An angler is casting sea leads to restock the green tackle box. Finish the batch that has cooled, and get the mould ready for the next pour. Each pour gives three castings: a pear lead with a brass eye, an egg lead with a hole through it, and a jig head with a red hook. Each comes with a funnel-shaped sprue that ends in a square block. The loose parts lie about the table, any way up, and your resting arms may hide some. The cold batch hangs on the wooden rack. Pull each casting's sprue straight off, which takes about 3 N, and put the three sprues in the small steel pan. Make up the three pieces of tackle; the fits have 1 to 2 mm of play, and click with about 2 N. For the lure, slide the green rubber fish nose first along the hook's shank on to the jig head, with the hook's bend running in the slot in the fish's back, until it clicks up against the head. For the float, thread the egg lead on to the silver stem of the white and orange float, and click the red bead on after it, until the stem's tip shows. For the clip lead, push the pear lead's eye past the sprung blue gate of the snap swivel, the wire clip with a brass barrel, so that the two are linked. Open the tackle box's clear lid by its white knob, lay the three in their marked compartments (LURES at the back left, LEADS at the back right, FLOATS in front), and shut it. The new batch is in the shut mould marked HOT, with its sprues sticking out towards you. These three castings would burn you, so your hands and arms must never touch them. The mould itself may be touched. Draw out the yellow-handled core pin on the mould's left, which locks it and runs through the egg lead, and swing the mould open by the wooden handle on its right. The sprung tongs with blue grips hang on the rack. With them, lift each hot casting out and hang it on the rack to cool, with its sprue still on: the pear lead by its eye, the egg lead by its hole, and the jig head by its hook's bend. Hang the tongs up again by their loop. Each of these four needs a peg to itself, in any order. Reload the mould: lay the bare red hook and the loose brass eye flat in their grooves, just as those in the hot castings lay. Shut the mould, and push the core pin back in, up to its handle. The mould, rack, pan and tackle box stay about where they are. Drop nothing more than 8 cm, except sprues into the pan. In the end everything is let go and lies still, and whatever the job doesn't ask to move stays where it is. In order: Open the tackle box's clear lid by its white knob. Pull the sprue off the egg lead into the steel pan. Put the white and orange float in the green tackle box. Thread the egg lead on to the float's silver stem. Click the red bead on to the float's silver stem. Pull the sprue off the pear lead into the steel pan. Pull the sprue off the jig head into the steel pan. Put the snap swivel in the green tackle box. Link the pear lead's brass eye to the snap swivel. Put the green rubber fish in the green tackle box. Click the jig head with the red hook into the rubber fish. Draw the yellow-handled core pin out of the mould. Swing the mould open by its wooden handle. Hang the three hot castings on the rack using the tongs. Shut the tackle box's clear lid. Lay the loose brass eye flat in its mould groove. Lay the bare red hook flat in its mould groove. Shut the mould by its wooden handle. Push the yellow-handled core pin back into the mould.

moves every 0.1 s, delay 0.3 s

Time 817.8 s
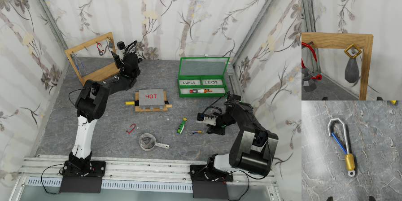C558 R580711337469595505520501598035 L455666434441497581581498559048

R494494502501496505500
R494494502500497504500
R495495501500498504500
R496498500
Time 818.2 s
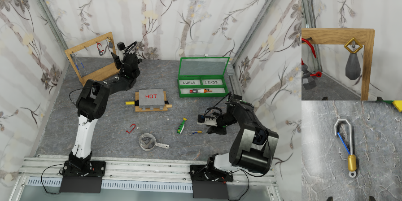C558 R579711337466594504511500599035 L455668435441497581581499559048

R498499499
hold
hold
hold
